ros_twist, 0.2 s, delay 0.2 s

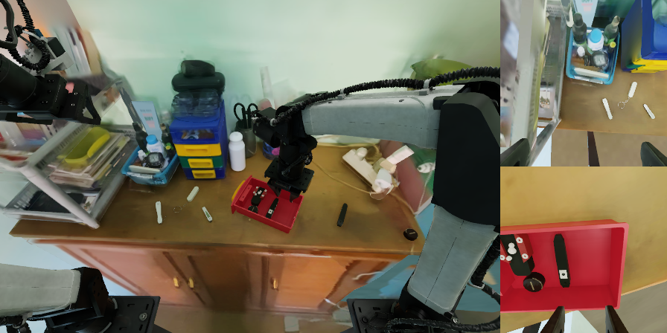R 259 -85 92, -1 0 -100, -48 -88 1, 34. L 273 354 320, 47 0 -88, -1 -100 0, 94. Camera -79 -4 555, 69 2 -72, 1 -100 -1

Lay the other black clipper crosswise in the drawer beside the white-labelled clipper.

right_twist: {linear: {x: -0.021, y: -0.256, z: -0.017}, angular: {x: -0.03, y: 0.03, z: -0.04}}
right_gripper: {position: 0.033}
left_twist: {linear: {x: 0.000, y: 0.000, z: 0.000}, angular: {x: 0.00, y: 0.00, z: 0.00}}
left_gripper: {position: 0.094}
